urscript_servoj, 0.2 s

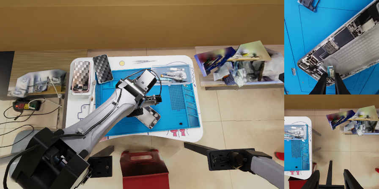R joints -9 75 97 -85 -5 -9, 268 -336 297, 45 2 -89, 1 -100 -2, 43. L joints -40 104 67 -53 1 41, 243 109 25, 0 1 -100, -99 -15 0, 16. Camera 146 94 663, 23 -4 -97, -5 -100 3
servoj([-0.1607, 1.3065, 1.6887, -1.4830, -0.0817, -0.1498]) # right
rq_move(136) # right
servoj([-0.6996, 1.8187, 1.1744, -0.9214, 0.0092, 0.7168]) # left
rq_move(211) # left

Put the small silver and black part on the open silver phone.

servoj([0.1202, 1.2146, 1.5016, -1.4454, 0.0118, 0.1035]) # right
rq_move(188) # right
servoj([-0.6980, 1.7422, 1.1720, -0.9227, 0.0125, 0.7181]) # left
rq_move(188) # left
